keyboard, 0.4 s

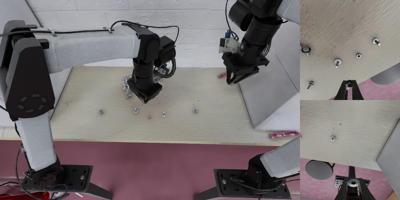R 255 363 337, 1 100 -2, 98 0 20, 19. L -26 457 333, -2 100 0, 74 1 -67, 11. Camera 556, -1 81 59, 100 2 0

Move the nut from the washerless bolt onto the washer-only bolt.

R> x5 L> a24 f14 w3 j1 x4
